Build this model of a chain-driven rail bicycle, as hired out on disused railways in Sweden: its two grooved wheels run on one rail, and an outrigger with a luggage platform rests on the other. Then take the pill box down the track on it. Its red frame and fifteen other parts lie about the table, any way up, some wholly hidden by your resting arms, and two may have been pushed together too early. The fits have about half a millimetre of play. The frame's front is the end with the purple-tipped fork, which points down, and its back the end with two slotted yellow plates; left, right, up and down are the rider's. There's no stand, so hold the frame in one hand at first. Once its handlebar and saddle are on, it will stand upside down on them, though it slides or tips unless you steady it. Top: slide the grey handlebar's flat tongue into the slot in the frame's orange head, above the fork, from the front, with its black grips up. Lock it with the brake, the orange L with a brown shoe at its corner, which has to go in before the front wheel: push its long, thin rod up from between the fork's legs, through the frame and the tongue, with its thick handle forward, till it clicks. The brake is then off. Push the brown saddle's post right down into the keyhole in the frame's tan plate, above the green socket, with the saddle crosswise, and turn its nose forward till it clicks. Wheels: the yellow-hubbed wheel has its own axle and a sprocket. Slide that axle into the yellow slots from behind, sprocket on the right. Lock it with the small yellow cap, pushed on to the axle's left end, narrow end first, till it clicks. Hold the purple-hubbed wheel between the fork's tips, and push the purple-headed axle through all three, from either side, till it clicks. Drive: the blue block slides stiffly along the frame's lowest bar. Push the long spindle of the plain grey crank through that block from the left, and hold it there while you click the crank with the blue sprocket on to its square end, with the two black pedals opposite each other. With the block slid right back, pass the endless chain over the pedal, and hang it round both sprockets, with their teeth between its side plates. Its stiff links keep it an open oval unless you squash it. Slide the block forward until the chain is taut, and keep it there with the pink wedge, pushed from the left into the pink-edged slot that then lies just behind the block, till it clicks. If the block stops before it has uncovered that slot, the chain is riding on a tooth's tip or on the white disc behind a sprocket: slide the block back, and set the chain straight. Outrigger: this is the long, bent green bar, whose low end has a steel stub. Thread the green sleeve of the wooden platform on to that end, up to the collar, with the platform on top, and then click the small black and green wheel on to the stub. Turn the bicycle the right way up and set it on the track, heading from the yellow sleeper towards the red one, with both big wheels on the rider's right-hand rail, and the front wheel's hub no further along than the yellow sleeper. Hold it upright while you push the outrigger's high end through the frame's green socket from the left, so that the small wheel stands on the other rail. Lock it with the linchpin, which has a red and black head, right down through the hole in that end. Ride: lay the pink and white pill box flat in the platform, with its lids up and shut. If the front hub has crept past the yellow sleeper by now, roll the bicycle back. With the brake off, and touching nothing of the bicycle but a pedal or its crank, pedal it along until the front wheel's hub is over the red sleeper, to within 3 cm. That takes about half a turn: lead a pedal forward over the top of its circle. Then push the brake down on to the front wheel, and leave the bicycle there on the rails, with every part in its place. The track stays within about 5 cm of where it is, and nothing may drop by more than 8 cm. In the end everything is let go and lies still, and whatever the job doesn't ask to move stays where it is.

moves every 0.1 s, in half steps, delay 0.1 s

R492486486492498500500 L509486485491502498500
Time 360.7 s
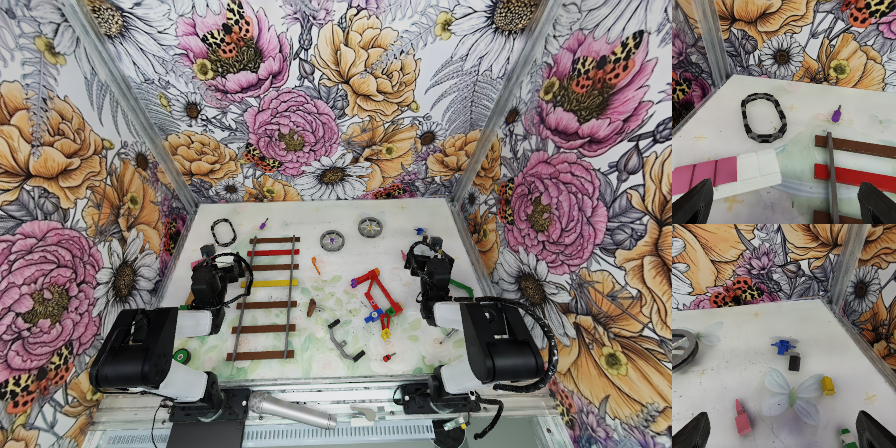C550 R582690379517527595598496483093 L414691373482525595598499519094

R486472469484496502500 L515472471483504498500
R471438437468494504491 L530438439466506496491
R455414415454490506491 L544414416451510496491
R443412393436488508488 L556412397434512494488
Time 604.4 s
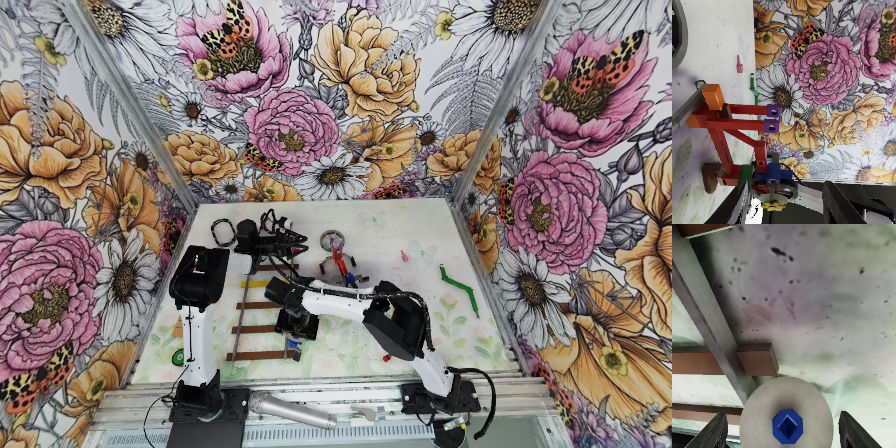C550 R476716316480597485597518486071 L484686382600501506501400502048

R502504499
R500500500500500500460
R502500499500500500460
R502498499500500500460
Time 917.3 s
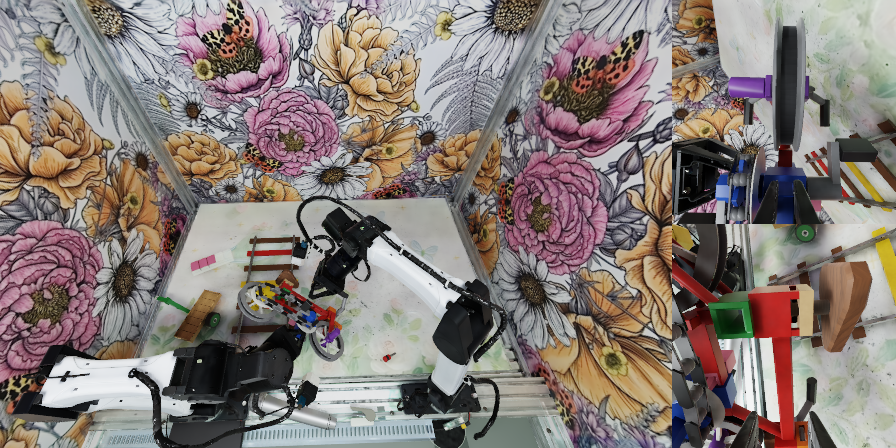C550 R491666328438573472509543590031 L487666302547563562439574472010

R500506506508498498500
R499504504508498498500
R499504504506498498500
hold
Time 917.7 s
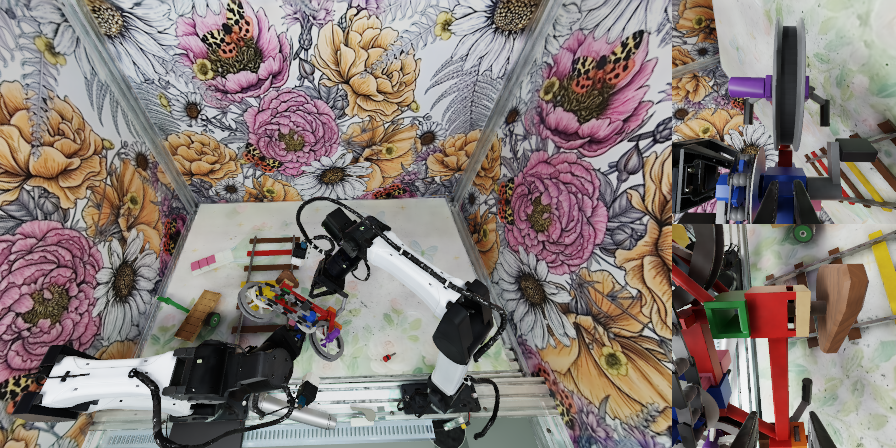C550 R491666329438574473508540591031 L487666302547563562439574472010

hold
hold
hold
hold
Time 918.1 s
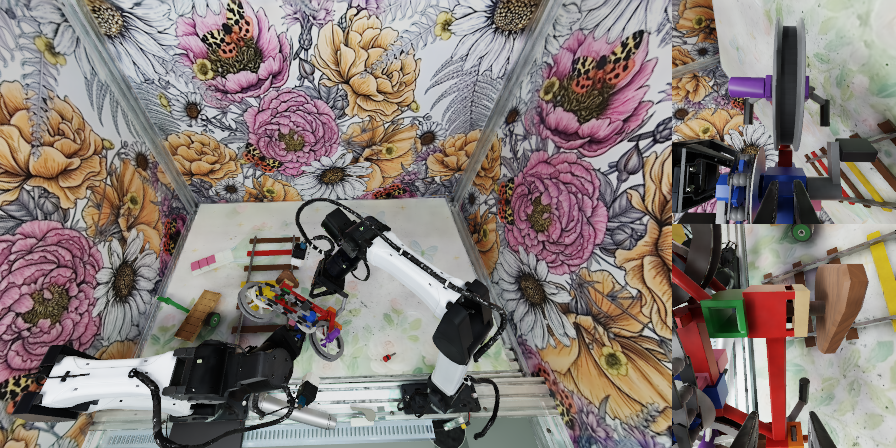C550 R491667329439574474508539592031 L487666302547563562439574472010

R493506496
R485512491
R478522487496498501500
R474524486
R475524490494502502500
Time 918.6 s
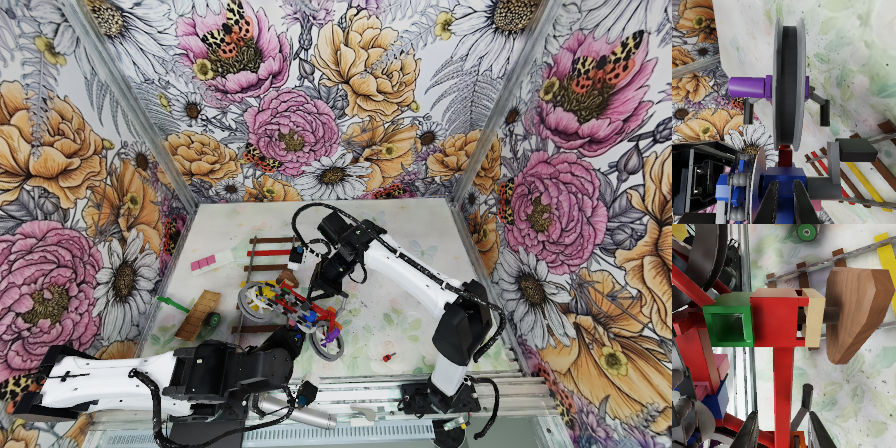C550 R489668327439574473505538592031 L488666302547563562439574472010

R476524494494502502500
R481524497494504500500
R481522499494504500500
R483524498494504500500
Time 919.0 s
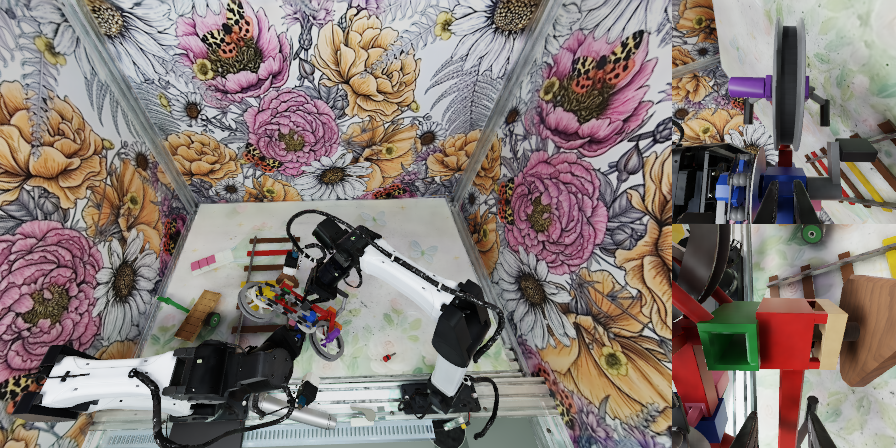C550 R486671325438574472503538593031 L488666302547563562439574472010

R487522499493504498500
R487522499493504498500
R487522499493504498500
R489524499493504498500
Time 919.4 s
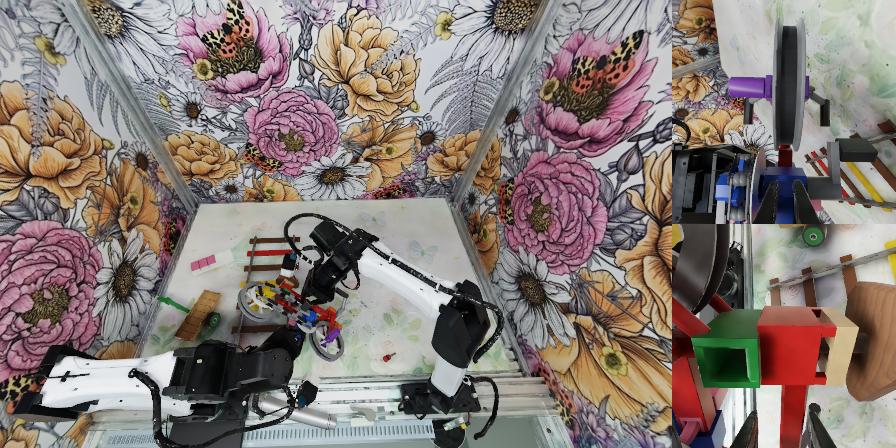C550 R484672325438573473503537593031 L488666302547563562439574472010

R492522500493504496500
R495518503493504496500
R495516503493504496495
R495516503493504496495
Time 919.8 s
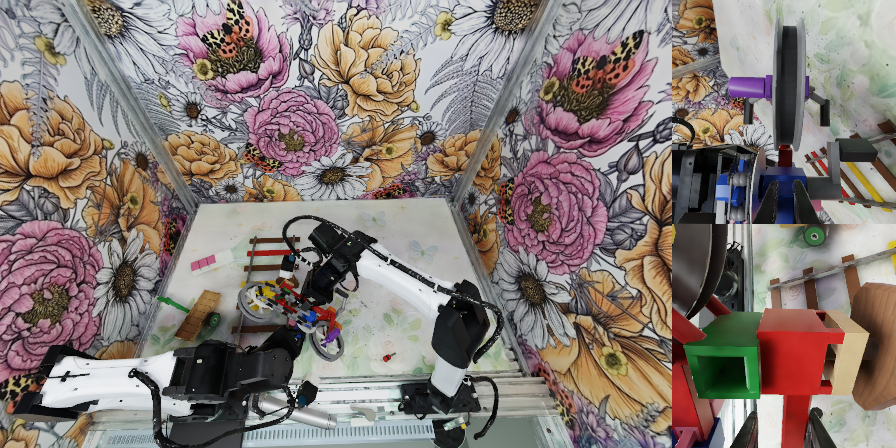C550 R484672324437573472503538593030 L488666302547563562439574472010

R495516503493504496500
R497514503493504498500
R496510501
R498504501
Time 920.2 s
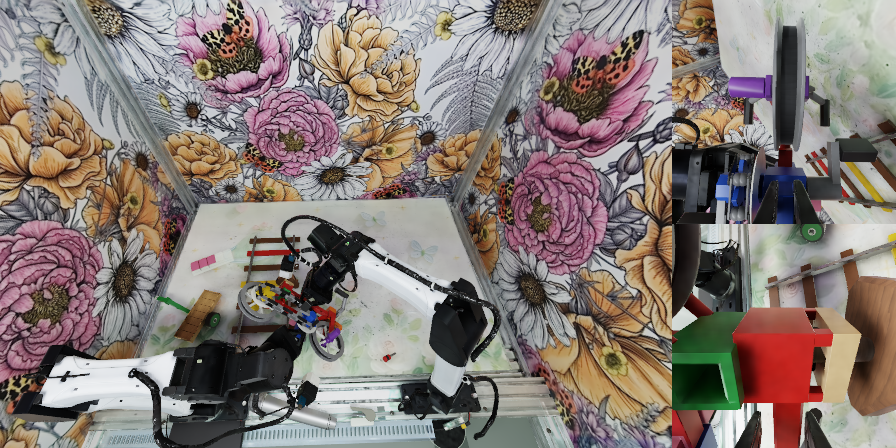C550 R483674325438573472505539592027 L488666302547563562439574472010

R499502498498500501495
R501504498498500501495
R501504498
hold
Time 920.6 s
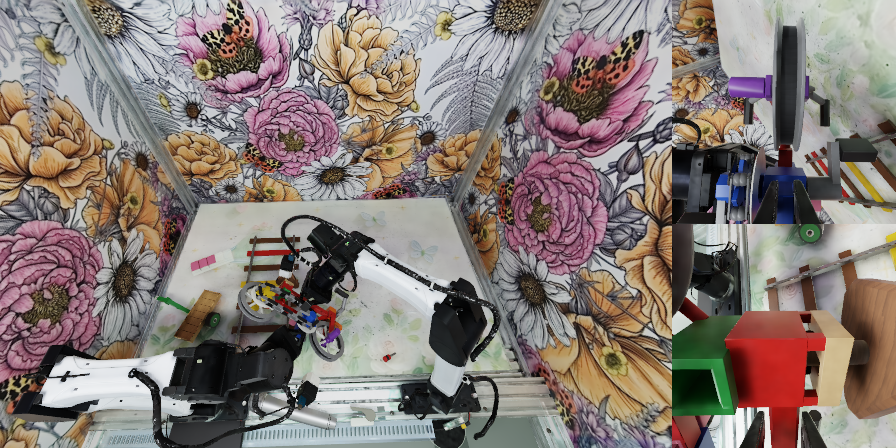C550 R483674325438573472506540592023 L488666302547563562439574472010

hold
hold
R499498498500498500477
R499498498500498500477
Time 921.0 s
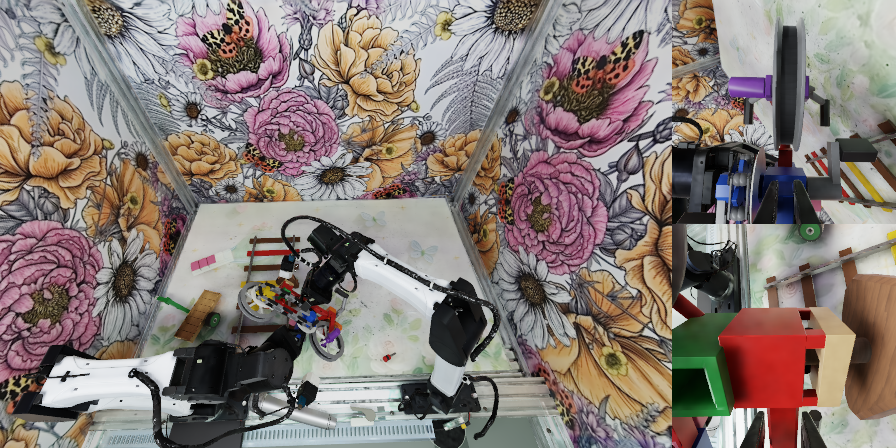C550 R483675325438574472506540592018 L488666302547563562439574472010

R499496496498498501487
R499496496498498501487
R499496498498498501487
R499496498
R499496498
R499496498
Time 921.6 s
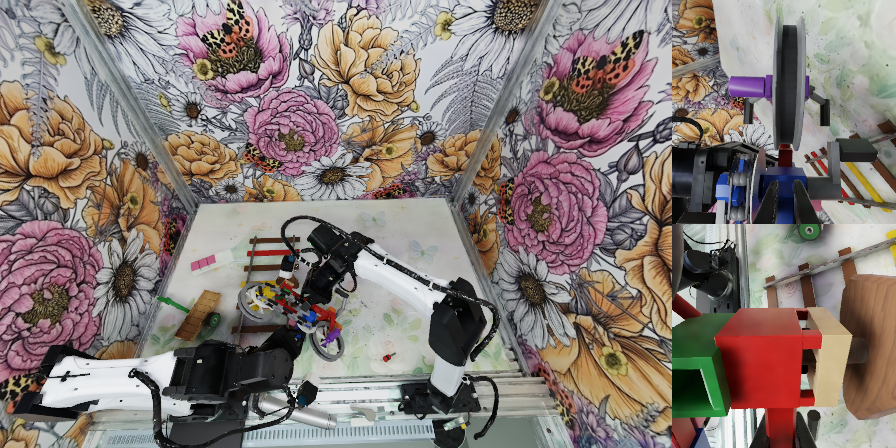C550 R483675325438574472506540592013 L488666302547563562439574472010

R499496498
R499496498
R499496498
R499496498
R499496498
R499496498
R499496498
R499496498
R499496498
R499496498
R499496498
R499496498
R499496498
R499496498
R499496498
R499496498
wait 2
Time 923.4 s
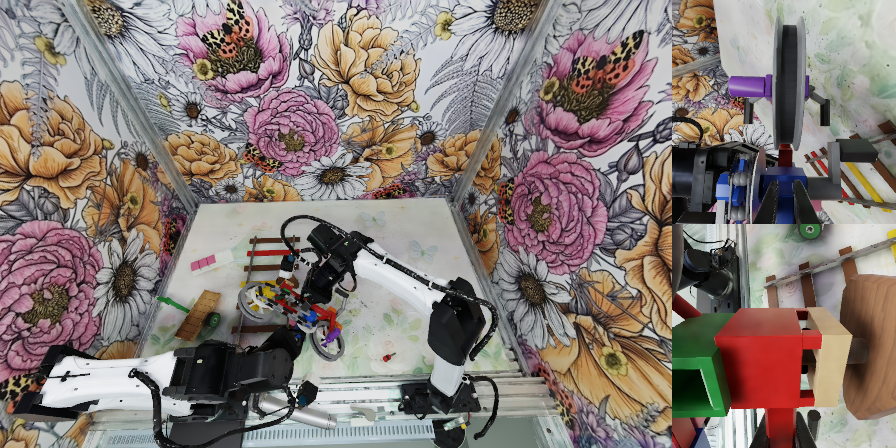C550 R483675325439574472506540591014 L488666302547562562439574472010

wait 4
L499504498500500500516
L497506497500498500516
L497506497498498501513
R495498503 L496514493494498500500
R495498505 L497512497492496500500
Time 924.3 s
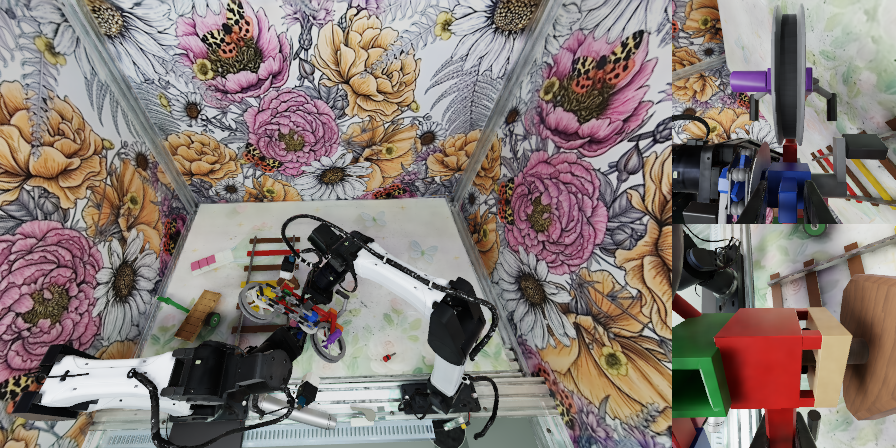C550 R484675324439573470506542590014 L488664302548560564438575475024

R496498507 L498510499492496500500
R496500507 L494504491492496500500
R495498505 L490498484491496498500
R495498505 L478484471491494498500
